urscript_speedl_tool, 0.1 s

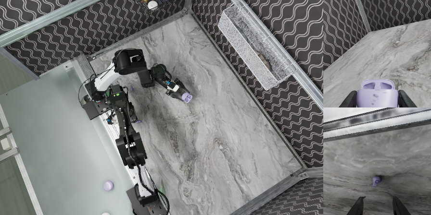R -149 1180 316, 21 98 -6, -31 12 94, 35. L 120 1159 433, 79 6 -61, -60 28 -75, 49. Camera 1238, 0 95 30, 100 0 0

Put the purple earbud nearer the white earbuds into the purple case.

speedl(in_tool([0.003, -0.005, 0.058, 0.06, -0.03, 0.04]), a=5) # right
rq_move(153) # right
speedl(in_tool([-0.007, -0.001, 0.002, 0.04, -0.03, -0.01]), a=5) # left
rq_move(238) # left
